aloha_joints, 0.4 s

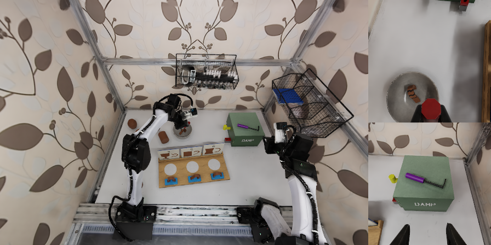R joints -19 50 51 -32 -17 -12, 293 -351 268, 87 2 -50, 4 -100 2, 40. L joints -22 119 112 -55 24 50, 447 52 185, 25 -53 -81, -96 -25 -13, 16. Camera -124 55 898, 63 1 -77, 1 -100 -1
[-0.382, 2.073, 1.960, -0.955, 0.424, 0.873, 0.17, -0.338, 0.868, 0.886, -0.564, -0.302, -0.213, 0.43]

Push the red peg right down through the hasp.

[-0.444, 2.104, 1.905, -0.633, 0.644, 0.715, 0.11, -0.343, 0.899, 0.882, -0.549, -0.349, -0.224, 0.43]
